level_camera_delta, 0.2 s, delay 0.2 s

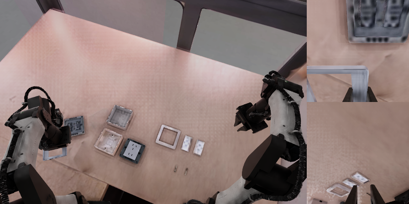R 341 721 269, -19 98 -7, 41 1 -91, 18. L -325 771 212, 1 100 -1, 97 0 23, 17. Camera 839, 2 89 46, 100 -2 0

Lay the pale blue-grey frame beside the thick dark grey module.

R504493495497504500501 L501498498499501500484
